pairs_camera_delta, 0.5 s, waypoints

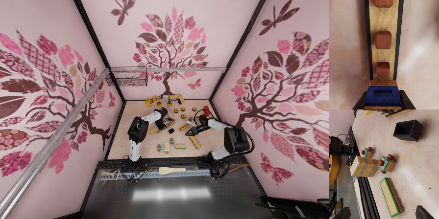R 201 214 812, -86 44 27, 35 10 93, 74. L -42 187 928, 1 64 77, 54 64 -54, 31. Camera 871, 0 -64 -77

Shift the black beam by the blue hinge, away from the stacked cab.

R: position x=+0 y=+0 z=+0 rotation rx=+0.0 ry=+0.1 rz=-0.1 grip=+1 | L: position x=-1 y=-2 z=+0 rotation rx=+0.6 ry=+0.1 rz=+0.5 grip=-31
